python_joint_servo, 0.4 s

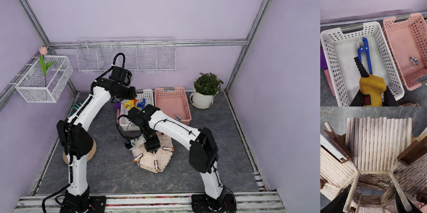R joints 51 115 108 -84 0 -60, 235 -10 135, -2 -1 -100, 94 35 -2, 71. L joints -22 121 126 -57 6 -11, 499 91 217, 51 -32 -80, -26 -94 21, 29. Camera -136 -53 874, 64 -1 -77, -2 -100 0
right.servo_j([0.897, 2.012, 1.884, -1.471, 0.007, -1.044])
right.gripper.move(0.071)
left.servo_j([-0.378, 2.119, 2.191, -0.999, 0.105, -0.201])
left.gripper.move(0.029)

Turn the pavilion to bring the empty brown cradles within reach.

right.servo_j([0.897, 1.992, 1.878, -1.468, 0.007, -1.042])
right.gripper.move(0.075)
left.gripper.move(0.000)
